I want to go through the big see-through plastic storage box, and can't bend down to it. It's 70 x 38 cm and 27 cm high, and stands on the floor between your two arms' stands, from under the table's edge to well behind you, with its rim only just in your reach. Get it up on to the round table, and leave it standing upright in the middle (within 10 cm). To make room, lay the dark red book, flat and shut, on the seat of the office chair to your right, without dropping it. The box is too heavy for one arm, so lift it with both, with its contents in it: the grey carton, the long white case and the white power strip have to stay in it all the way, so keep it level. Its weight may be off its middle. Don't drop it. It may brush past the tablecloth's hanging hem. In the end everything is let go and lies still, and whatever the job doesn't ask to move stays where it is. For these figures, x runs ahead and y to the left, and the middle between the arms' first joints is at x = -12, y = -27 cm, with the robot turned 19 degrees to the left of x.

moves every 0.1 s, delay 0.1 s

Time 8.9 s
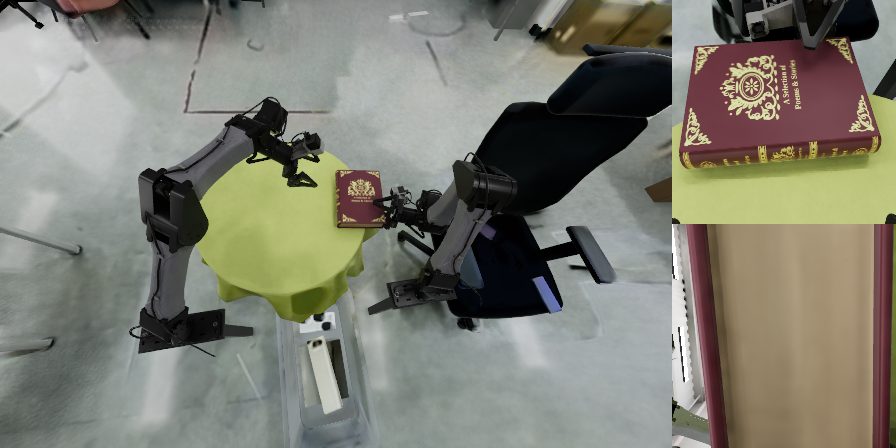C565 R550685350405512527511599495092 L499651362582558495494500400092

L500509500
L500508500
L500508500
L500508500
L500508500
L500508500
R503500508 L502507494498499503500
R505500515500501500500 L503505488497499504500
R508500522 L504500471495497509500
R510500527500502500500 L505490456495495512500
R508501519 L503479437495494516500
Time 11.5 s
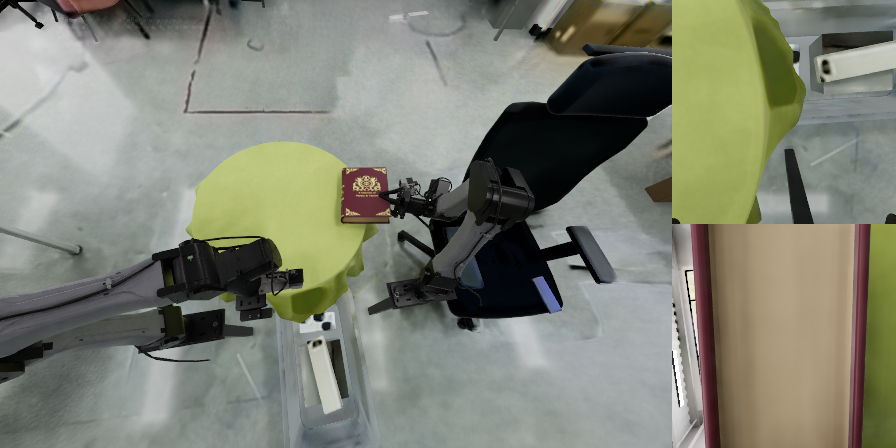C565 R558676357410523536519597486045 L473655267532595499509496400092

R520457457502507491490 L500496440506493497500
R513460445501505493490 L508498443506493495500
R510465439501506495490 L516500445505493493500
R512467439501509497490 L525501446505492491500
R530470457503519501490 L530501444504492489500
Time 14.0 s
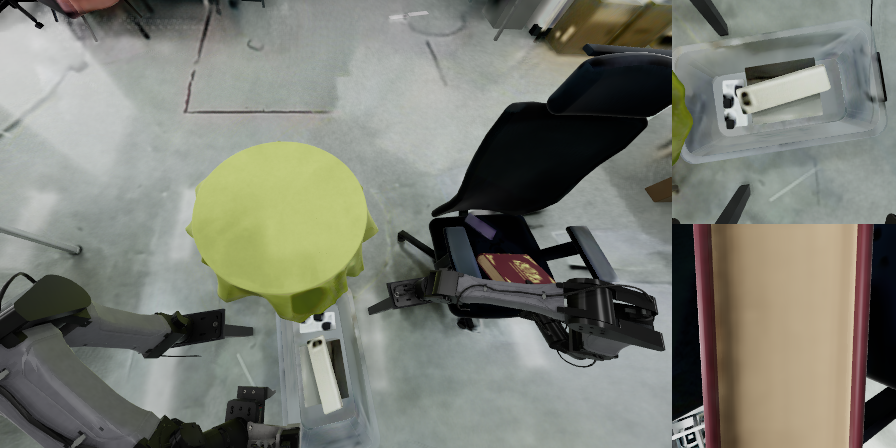C565 R679698283518546587484589457045 L479658210546589502502501400092

R521532513520506489490
R521533521519505488490
R524534524518505487490
R526526525518505488490
R527518524518505488490
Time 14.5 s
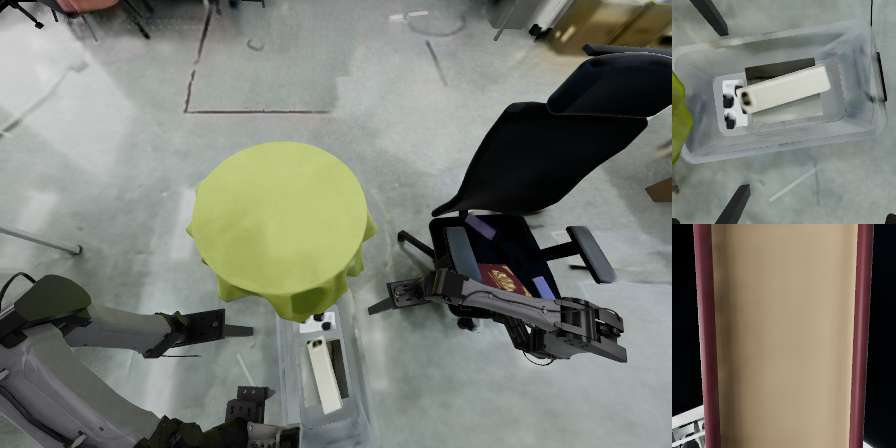C565 R678729285519544587484589458045 L479658210546589502502501400092

R526503520518505489490
R500500500500500500490 L500500500
R500500500500500500490
R494493499497498503490
R494492501498498504490
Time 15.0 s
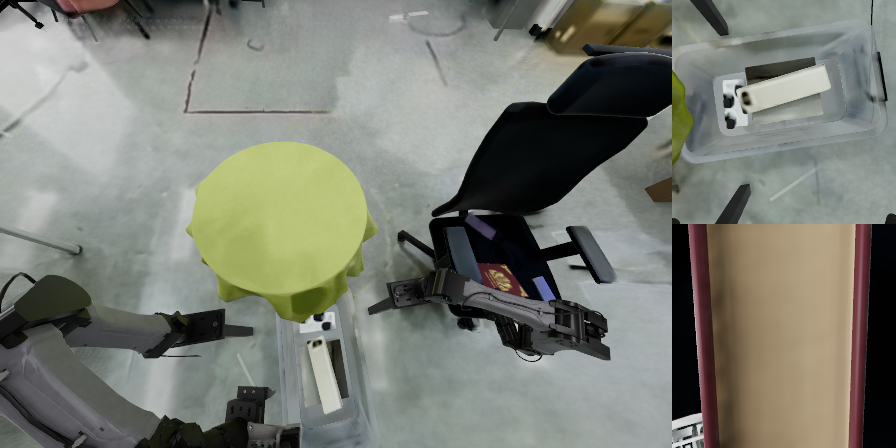C565 R680733286523539589490592462045 L479658210546589502502501400092

R494492501498498505490
R498489505501499504540
R502485509503500504540
R508482515508501503540
R515477520513502500510
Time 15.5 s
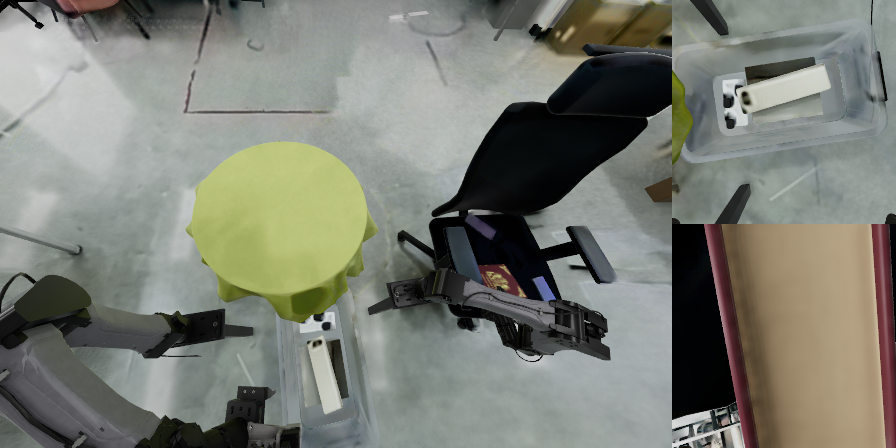C565 R680734285523541588488591461084 L479658210546589502502501400092

R514483519513501499505
R513489519512500498500
R510495518511500497500
R505498518511500497500
R503494517511499497500
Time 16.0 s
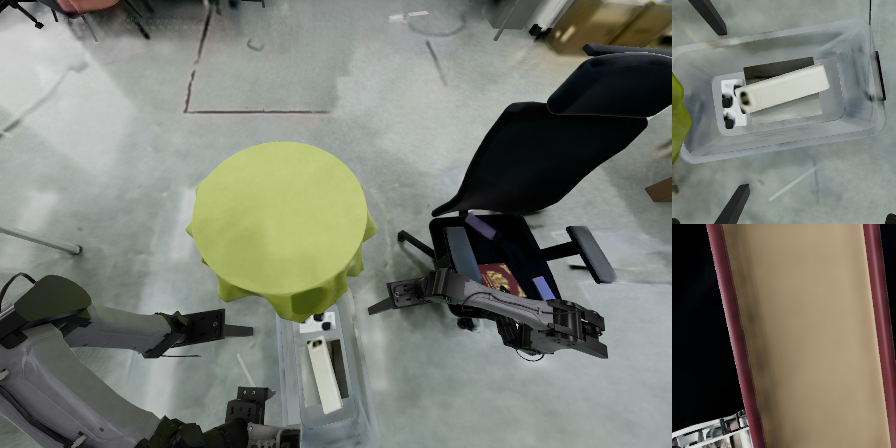C565 R682736286525539589485592463091 L479658209546589501501501400092

R504490517510499497500
R504485516510499497500
R504482516510499497500
R504484516510499497500
R504486516510499497500
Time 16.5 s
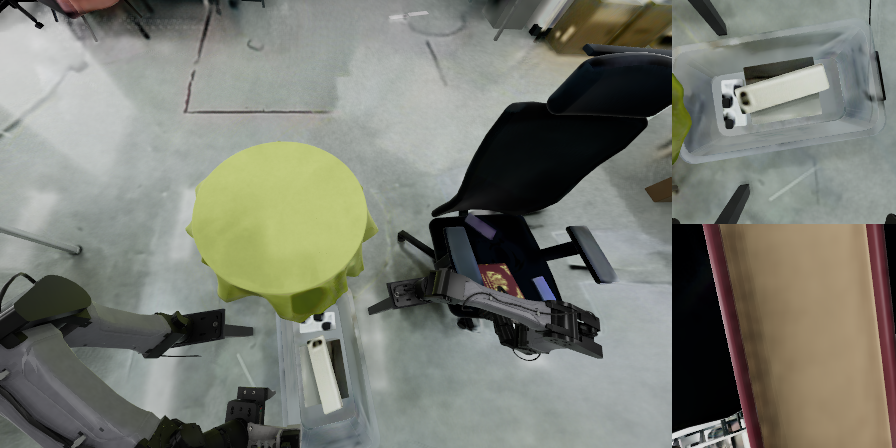C565 R682738286525539589485592464091 L480657209546589501501501400092

R504487515509499498500
R503488514509499498500
R501487510509499498500
R500486506509499498500
R498484499508499498500
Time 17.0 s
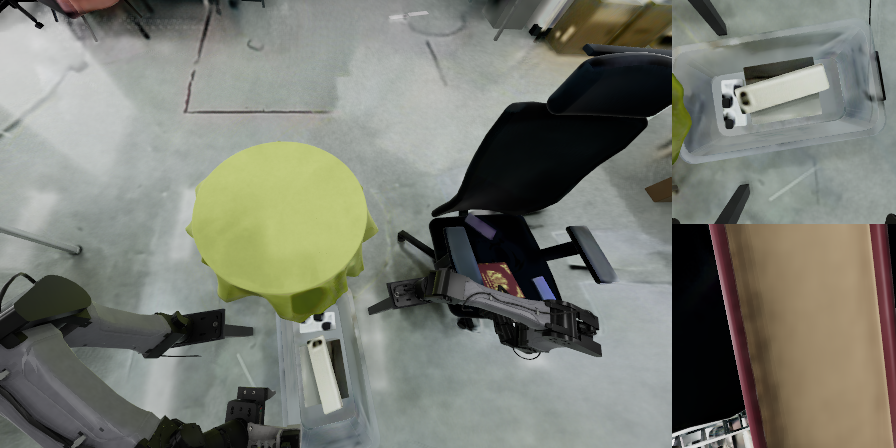C565 R683738287524538589486593465092 L480657209546589501501501400092

R496482492508500499500
R494482485508501499500
R493482480507501500500
R489483476507501501500
R486483477506500502500
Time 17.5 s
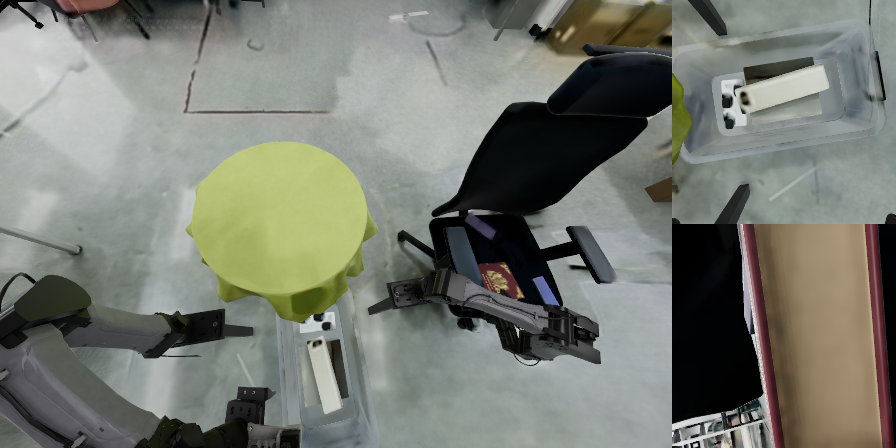C565 R683736280525535590490594466092 L480657209546589501501501400092

R486468483503500504500
R486454488500499505500
R489432494494498506500
R499411493486497505500
R506400497479501506500
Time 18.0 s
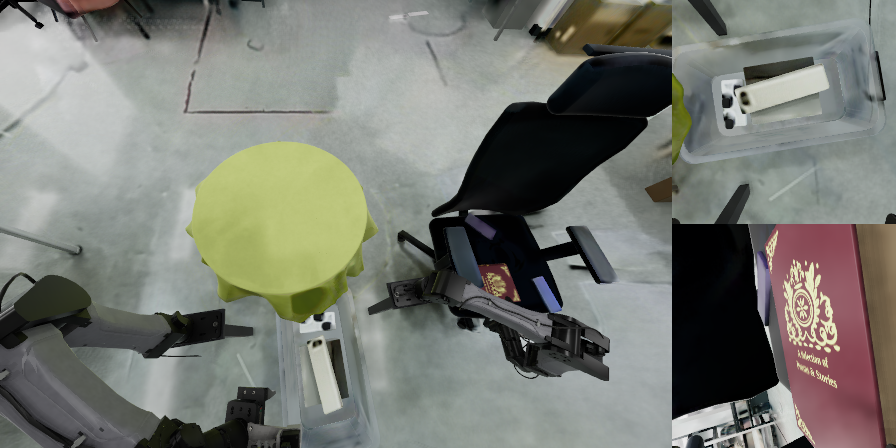C565 R679721274525538589485592465092 L480657209546589501501501400092

R506403504474505508500
R503422511474507510500
R504441511476509510500
R503465505481509510500
R499480501485508509500
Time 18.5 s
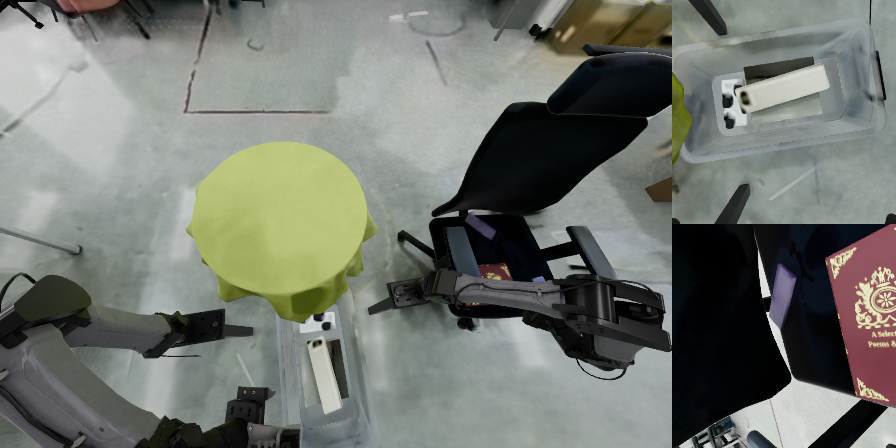C565 R683686278527562574477579443092 L479658209546589501501501400092

R497492498490506507500
R496497498493503504500
R497498498495501501500
R497496499495500499500
R498496500495499499500
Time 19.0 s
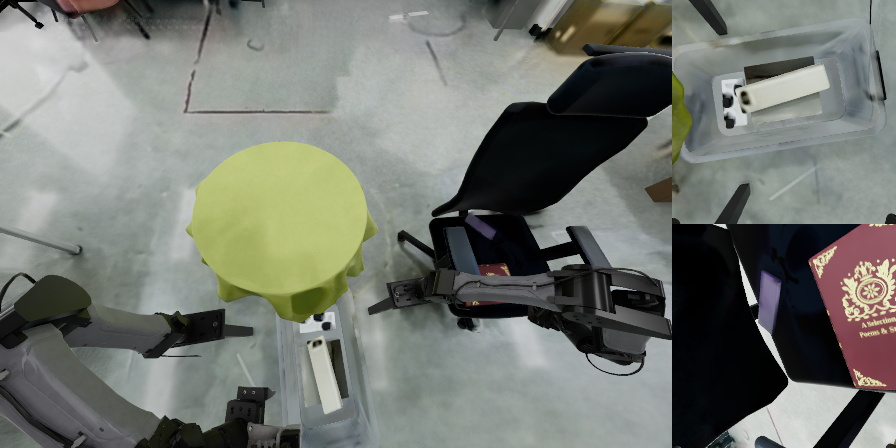C565 R683685277526567569468574441092 L479658209546589501501501400092

R498496500496499498500
R500495500496499498500
R500495500497499498500
R500498500
hold
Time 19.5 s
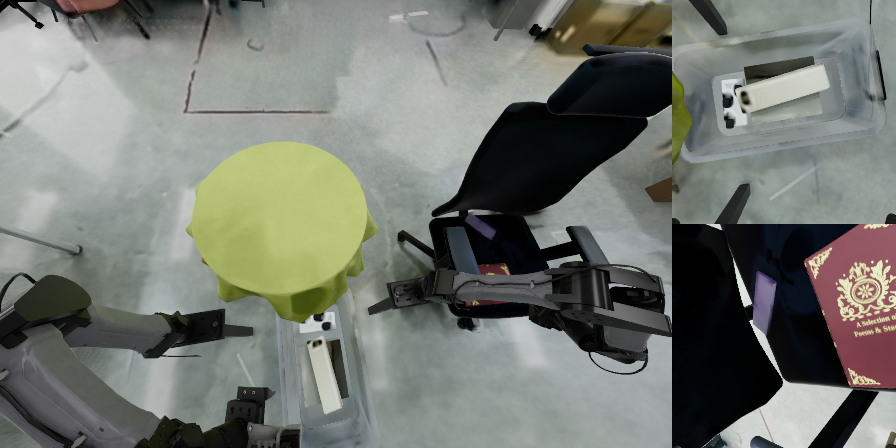C565 R682683277527570567469572438092 L479658209546589501501501400092

hold
hold
hold
hold
R498496505500498499500 L503505497501501500486
R496491509498497499500 L506510495502503500486
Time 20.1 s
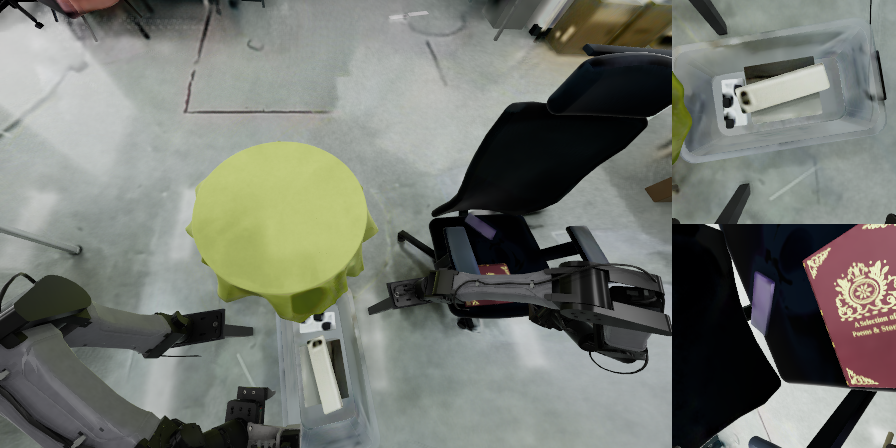C565 R682684277526570567469572437092 L479658209546589501501501400086

R489478522495492498500 L514525489504508501493
R483466531492489497500 L522536483505512501500
R467453544487484495500 L527547478505516501500
R451447552484480496500 L529553477504519501500
R429447553481477496500 L529557479503520501500
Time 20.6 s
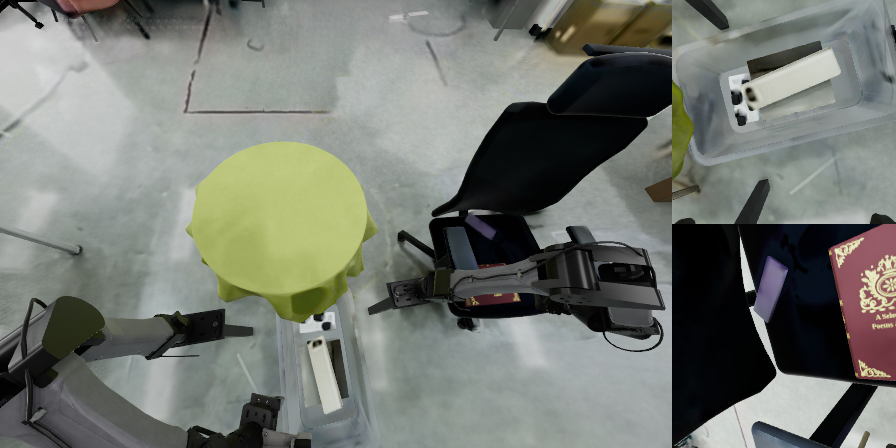C565 R676669292523575562487565425092 L484672205540592505487511401079

R417450549479476495500 L527559482503520500500
R402464538477473494500 L522563485503521501500
R395474530476471493500 L518565488503521501500
R389492521474463492500 L513566492503521501500
R387504516473456492500 L510567495503521501500
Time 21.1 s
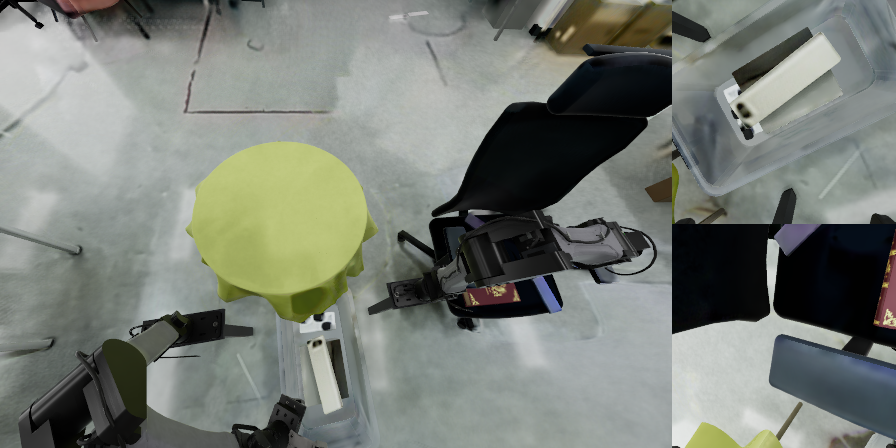C565 R641649314517585549532542415092 L491696201535594503463517409079

R394515507472448491500 L506567498503522501500
R403520500472444490500 L504567500502522501500
R416519493476441488500 L499567504502522501500
R423515489480440486500 L496566506502522501500
R427509484488439487500 L491564508501522501500
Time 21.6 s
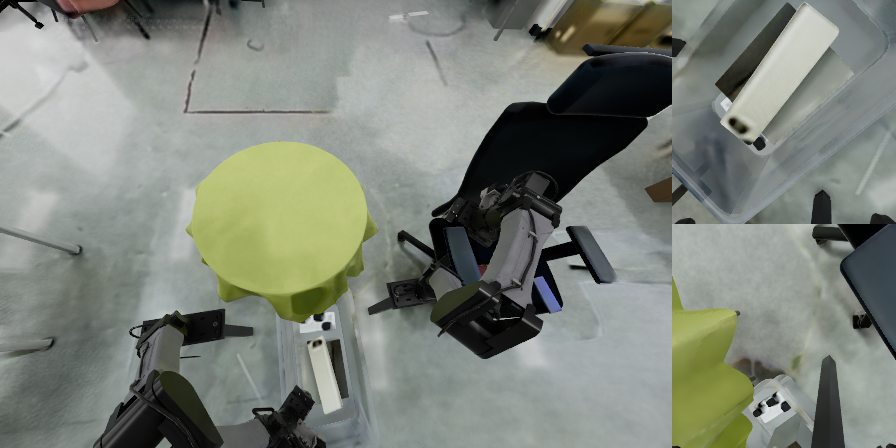C565 R601652322498594533588517456092 L492720202530595502442520421079

R427505482493438490500 L489563510501522502500
R428502472497437493500 L484561513501521502500
R429501465498437495500 L481560515501521502500
R436501450499436496500 L476558517500522501500
R443500441500437496500 L473556519500522502500
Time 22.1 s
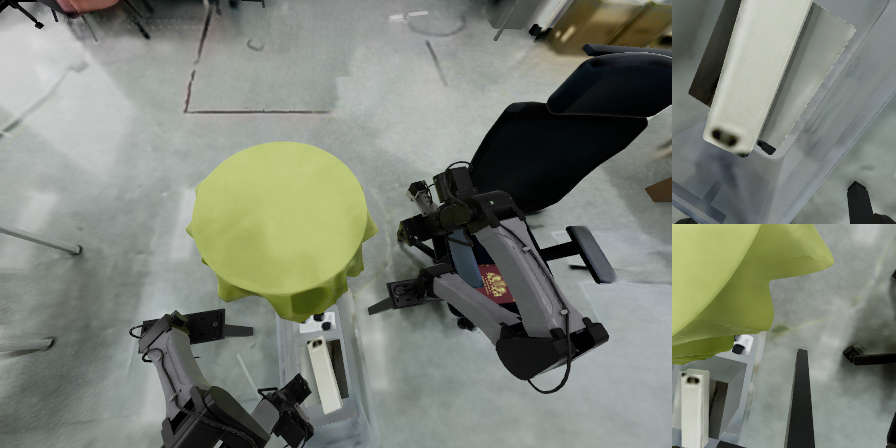C565 R564652313478595521583508555092 L485747208525597501421520442079

R457500430501437496500 L470553521500522502500
R468500425502438496500 L468550521499522501500
R486501421503440496500 L464546522499522501500
R498501420504441497500 L460544523499522502500
R509505423506443496500 L460538523498522501500
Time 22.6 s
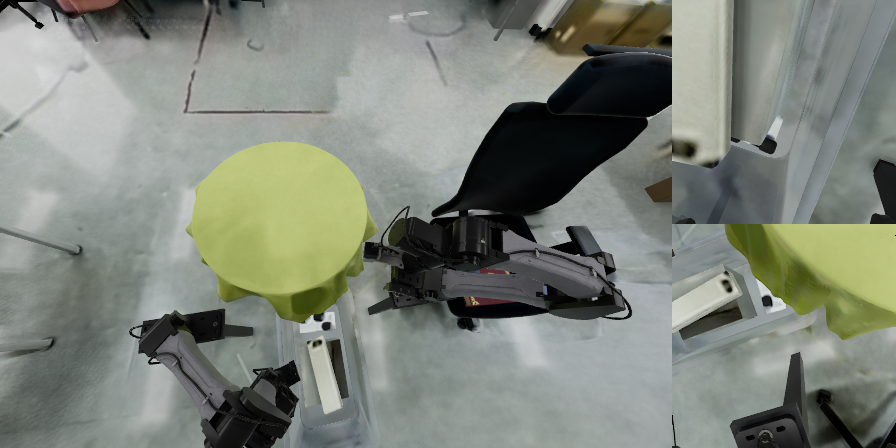C565 R547651279468595494498505600092 L473768218519598499408518465079

R513509427507444496500 L459534523498521501500
R513517433510448496500 L466523518497517501500
R506524436511451497500 L474514512497513500500
R500537432512452499500 L486504505496508499500
R497546427512450501500 L491499502496505499500
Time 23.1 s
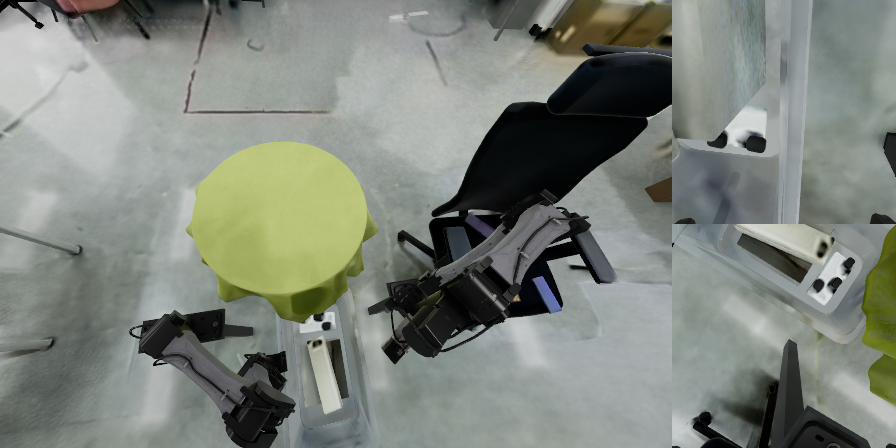C565 R555657249487598484426501567092 L464779225517598496403516483079

R496558424510452503486 L490498503497502501500
R495566423506455504486 L487499505498501502500
R489571431502464506493 L485499506499501503500
R483573436499471507500 L485499507499500503500
R477576446497479508500 L487500506499500503500
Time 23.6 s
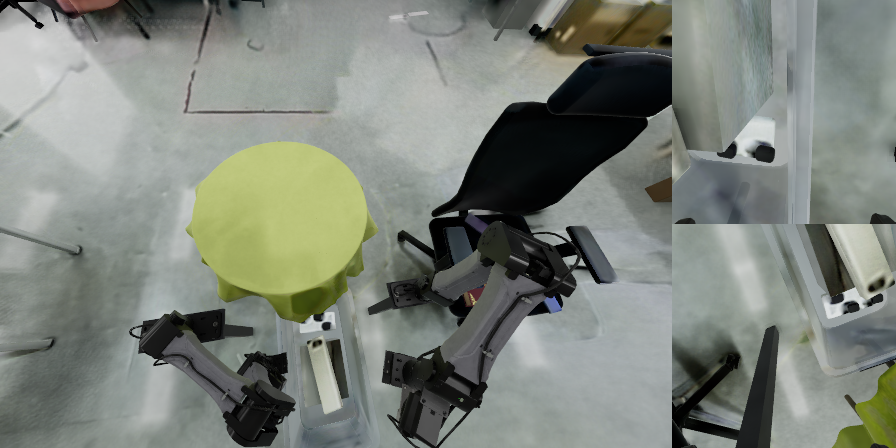C565 R557684224499600495401500517079 L463778224518598493403517485079

R473580453495484508500 L491500504
R473584463494488509500 L497500501
R475587471494489509500
R479589483495490509500
R482589489495490508500
